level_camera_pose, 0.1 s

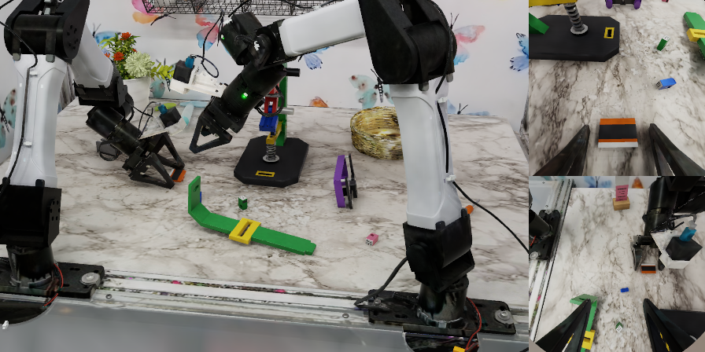R -112 471 1002, -66 75 10, 15 1 99, 68. L -183 602 1113, 77 62 -12, -15 0 -99, 71. Camera 617, 0 48 88, 100 0 0
R472618500434575510515501599068 L454650528577562488485500401071

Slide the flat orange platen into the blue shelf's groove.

R472618500434575509515501599068 L454650528577562488485500401068
